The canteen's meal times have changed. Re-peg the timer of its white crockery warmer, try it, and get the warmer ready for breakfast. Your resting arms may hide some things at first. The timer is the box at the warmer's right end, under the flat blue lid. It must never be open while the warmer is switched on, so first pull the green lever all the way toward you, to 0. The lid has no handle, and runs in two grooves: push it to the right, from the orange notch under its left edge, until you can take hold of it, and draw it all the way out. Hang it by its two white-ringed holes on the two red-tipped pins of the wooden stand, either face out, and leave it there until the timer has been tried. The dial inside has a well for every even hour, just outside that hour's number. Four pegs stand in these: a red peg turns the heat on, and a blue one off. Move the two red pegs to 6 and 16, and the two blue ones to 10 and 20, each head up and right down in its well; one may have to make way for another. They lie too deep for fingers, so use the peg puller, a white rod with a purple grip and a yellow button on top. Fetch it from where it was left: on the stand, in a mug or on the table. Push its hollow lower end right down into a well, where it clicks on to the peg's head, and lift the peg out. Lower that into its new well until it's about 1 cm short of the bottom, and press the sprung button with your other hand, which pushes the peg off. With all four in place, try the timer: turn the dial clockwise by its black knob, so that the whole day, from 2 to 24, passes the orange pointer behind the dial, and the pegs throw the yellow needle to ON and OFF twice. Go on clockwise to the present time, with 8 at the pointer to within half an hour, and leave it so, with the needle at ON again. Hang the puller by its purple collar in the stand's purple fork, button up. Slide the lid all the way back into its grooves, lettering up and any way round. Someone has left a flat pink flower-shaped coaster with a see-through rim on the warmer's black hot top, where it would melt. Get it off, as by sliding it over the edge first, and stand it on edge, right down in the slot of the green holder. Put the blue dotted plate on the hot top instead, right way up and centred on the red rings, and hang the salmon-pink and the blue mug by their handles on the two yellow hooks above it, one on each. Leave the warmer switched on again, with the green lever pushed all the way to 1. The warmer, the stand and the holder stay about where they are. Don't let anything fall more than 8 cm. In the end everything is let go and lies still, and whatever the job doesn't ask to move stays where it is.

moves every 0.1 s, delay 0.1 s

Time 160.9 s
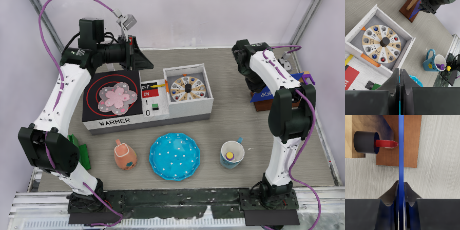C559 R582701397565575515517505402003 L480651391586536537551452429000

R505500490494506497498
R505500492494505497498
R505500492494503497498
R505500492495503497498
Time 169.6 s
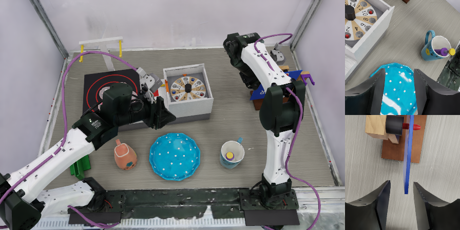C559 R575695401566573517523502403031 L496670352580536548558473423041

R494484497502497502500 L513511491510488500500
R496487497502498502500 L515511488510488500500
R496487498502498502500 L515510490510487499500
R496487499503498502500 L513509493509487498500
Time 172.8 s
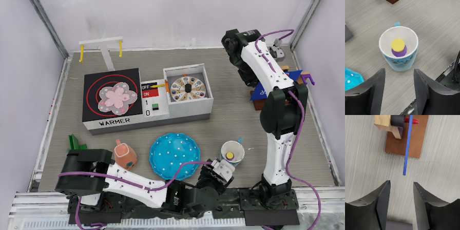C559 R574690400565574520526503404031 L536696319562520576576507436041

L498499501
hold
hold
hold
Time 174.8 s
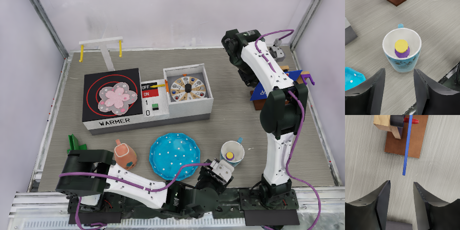C559 R574691400565574520526503403031 L536696320561518577577508437041

hold
hold
hold
hold
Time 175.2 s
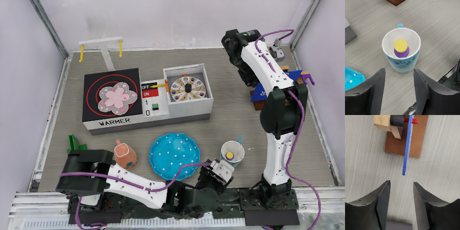C559 R574691400565574520526503403031 L536696319561518577577508437041

hold
hold
hold
hold
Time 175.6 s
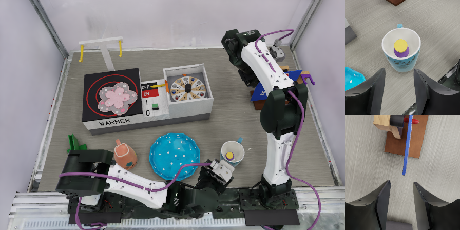C559 R574691400565574520526503404031 L536696319561518577577508437041

hold
hold
hold
hold
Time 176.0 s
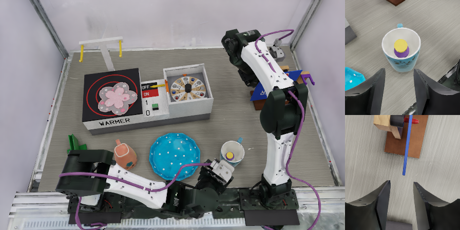C559 R574691400565574520526503404031 L536696319561518577577508437041

hold
hold
hold
hold
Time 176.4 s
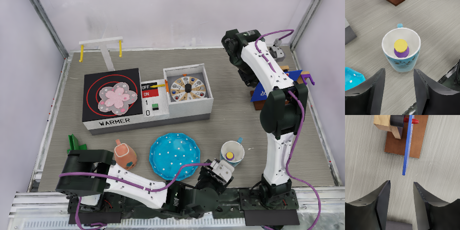C559 R574691400565574520526503404031 L536696319561518577577508437041

hold
hold
hold
hold
hold
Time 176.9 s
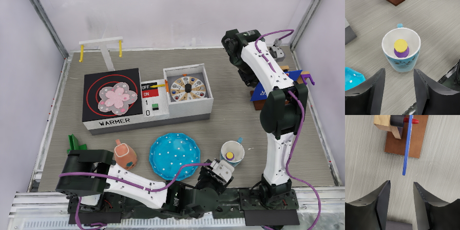C559 R574691400565574520526503404031 L536696319561518577577508437041

hold
hold
hold
hold
hold
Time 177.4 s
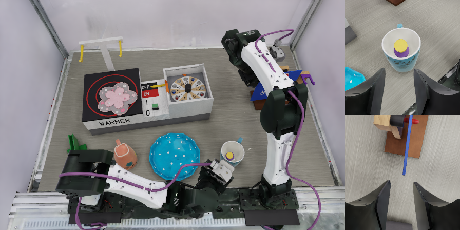C559 R574691400565574520526503404031 L536696319561518577577508437041

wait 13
L506500507
L511500514501500500500
L516500519
L519501521
L519502515
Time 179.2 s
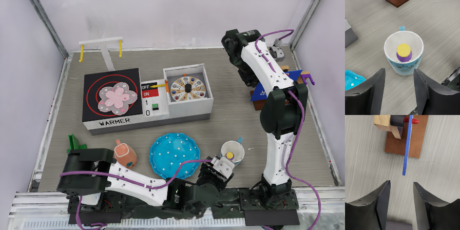C559 R574691400565574520526503404031 L537696324560518578578508438041

L519502510
L518502508
L517501509
L514501508
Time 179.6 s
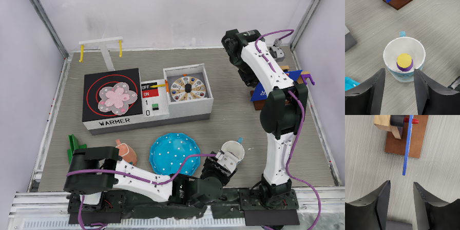C559 R574691400565574520526503404031 L540696327561518577577509437041

L513501507
L514501507
L515501508
L515502510
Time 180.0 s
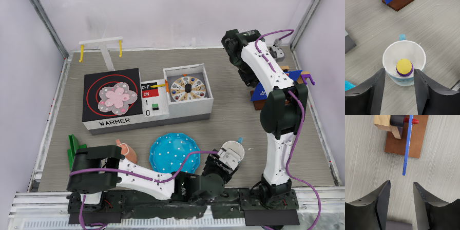C559 R574691400565574520526503404031 L541697328561518577577508437041

L513502507
L512501505
L510501502
L510500502
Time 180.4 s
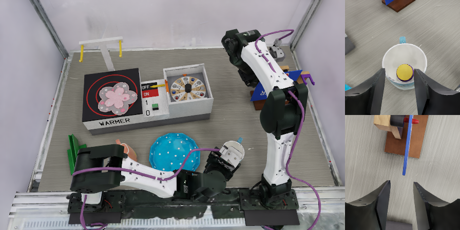C559 R574691400565574520526503404031 L542697330561518577577509437041

L509500502
L509501502
L508501502
L504501502
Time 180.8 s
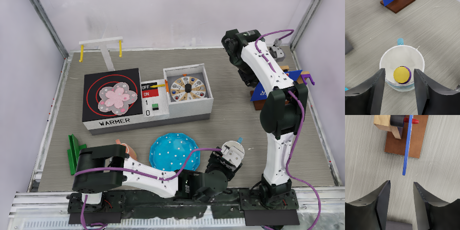C559 R574691400565574520526503404031 L544697330561518577577508437041

L502500501
hold
hold
hold
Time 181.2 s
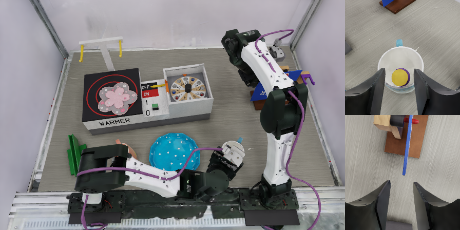C559 R574691400565574520526503404031 L545697330562518577577508437041

hold
hold
L500501501500499501460
L501503502500499501460
L501503502500499501472
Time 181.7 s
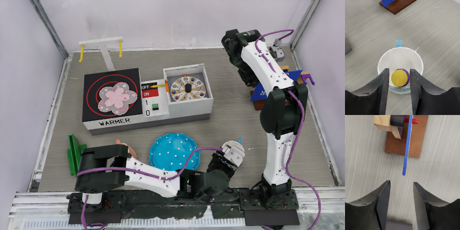C559 R574691400565574520526503404031 L545697330562518577577508437022

L499504502500499501479
L498503502500499501479
L498503501500500501479
L498495501
L498486501
L498469501
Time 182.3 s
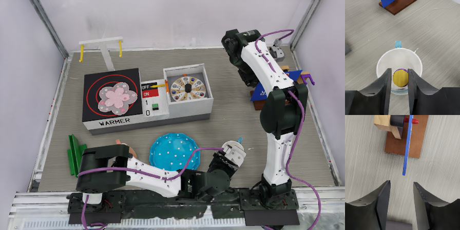C559 R574691400565574520526503404031 L546697330562518577577508437022

L498453501
L497438501
L495429501
L493430501
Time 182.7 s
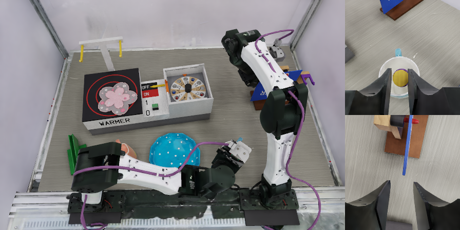C559 R574691400565574520526503404031 L548684331562517577577507437022

L491437500
L490460500500500504490
L490479500500500504490
L489493500500500504490
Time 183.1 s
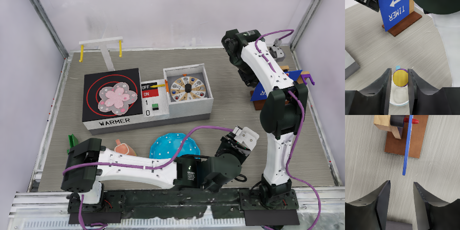C559 R574691400565574520526503404031 L548669331562516577577506437022

L490497500500500503490
L492494500
L493493500
L494492500
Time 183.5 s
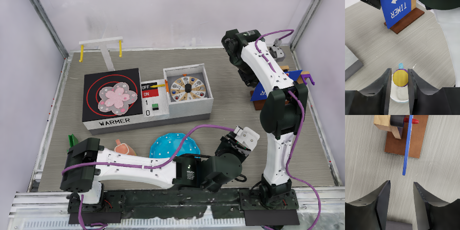C559 R574691400565574520526503404031 L547670331561519577577509437022

L495492500
L497495500
hold
L500504500
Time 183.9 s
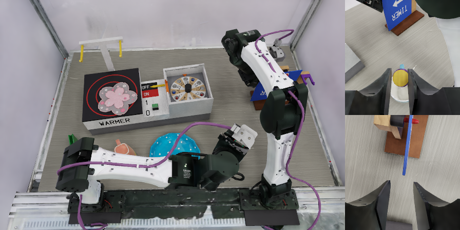C559 R574691400565574520526503404031 L546667331562517577577507437022

L500505500
L500505500
L500505500
L500505500
L500504500
L501503500
hold
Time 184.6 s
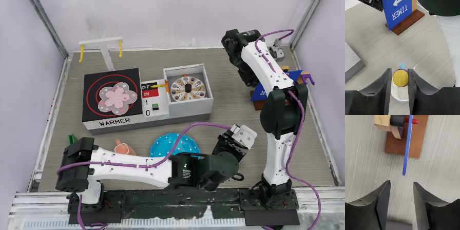C559 R574691400565574520526503404031 L545668331561518577577508437022

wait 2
R494496497502493500506 L498493512500504506490
R489493494505486499506 L495485523499508511490
R489492493506486499505 L494482524499509511490
R484482496510482499500 L492471527498512510490
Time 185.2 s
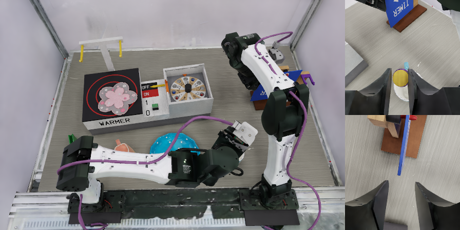C559 R573693396564574523533501406037 L544669337561524575574514435022

R482478501513481500500 L490467524497515511490
R485484501510482499500 L491469520497515510490
R483485501510481498500 L487470524496517510490
R482484503511480498500 L484474524495518511490
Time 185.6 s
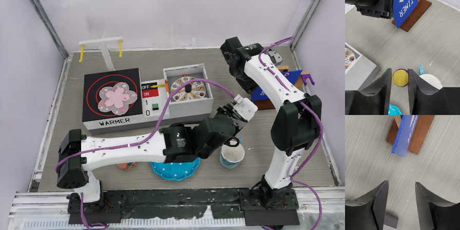C559 R569688394558571539548509413037 L541662348565533568566519428022

R483487502510482498500 L485479519495518510490
R482484501511480498500 L483477520494519508490
R481482502512479499500 L483481519493520508490
R482485502510482499500 L487484513493519507490
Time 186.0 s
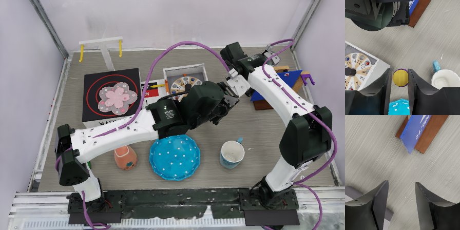C559 R566687391552567553563512423037 L535657358570543557554520419022

R479484502511480500500 L485485516492519505490
R476483503511478500500 L486492517491521505490
R478489502509480501500 L490500511491519505490
R475485501510478501500 L486500515490520504490
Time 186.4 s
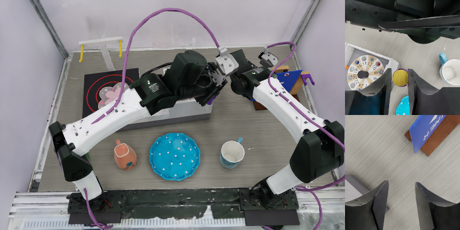C559 R563684389543562566576515436037 L528652368574549545543516411022

R472483501511476502500 L485497514489522502490
R475487502509480501500 L491495506491520500490
R473484501510477502500 L488493509490521496490
R471482501511475502500 L485495507488523495490
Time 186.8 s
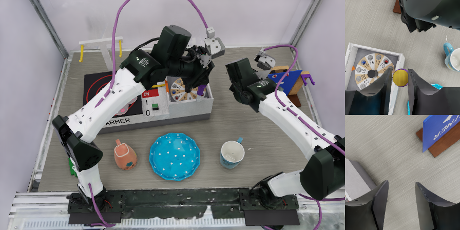C559 R559681387532557576585518451037 L521651376578554533533509406022

R468484497512472501500 L493494501490520494490
R465480496513469501500 L498496497493515495490
R464477497514468501500 L503500486495511498490
R464477497514468501500 L509498481497510498490
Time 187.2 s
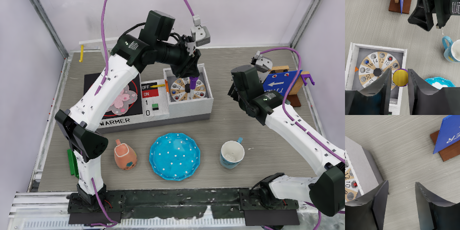C559 R555679384514551585595519473037 L517650381582553520523502403022

R463478496514468501500 L509497485498507498490
R462477495514467501500 L509496489499506498490
R461476494514466501500 L507496492499504498490
R461476493515466501500 L505497496499503498490
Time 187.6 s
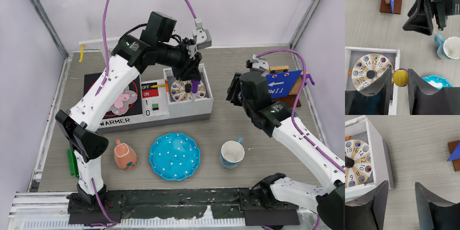C559 R548676380492544589598519500037 L519650377584552515517500402022

R463476492515466501500 L502499499
R464476491515466500500
R465474491515467501500 L500501502
R465473491516467501500 L499500502
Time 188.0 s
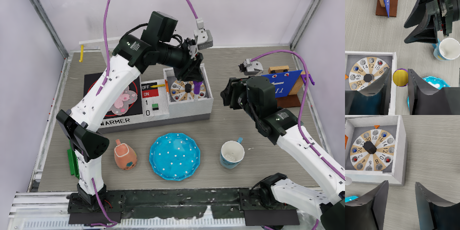C559 R541673377468537587595516528037 L520650376585552513515499401022

R465474489516466501500 L499499502
R465474487516466501500 L499499502
R466475487515467501500
R469475487515470501500
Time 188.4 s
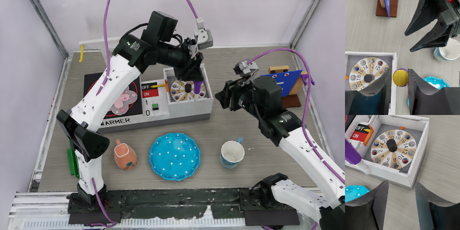C559 R535670374447530579584512552037 L520649377585551513515499401022

R472477488513473502500
R478480491511479502500
R481481493510482502500
R482481494510483502500
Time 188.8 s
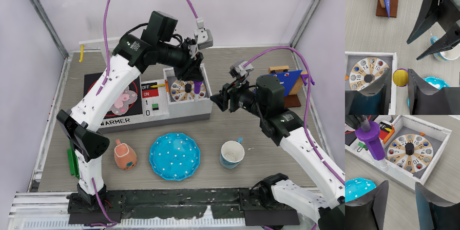C559 R530668371434527570574508567037 L520649377585551513515499401022

R483480495510484503500
R482480495510483503500
R482479495510483503500
R484480496509486503500
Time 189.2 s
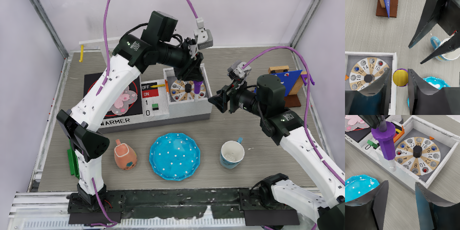C559 R528667370427525563567506574037 L520649377585551513515499401022

R487480498508489503500
R490479499508492503500
R491479501508493503500
R492480501507494504500
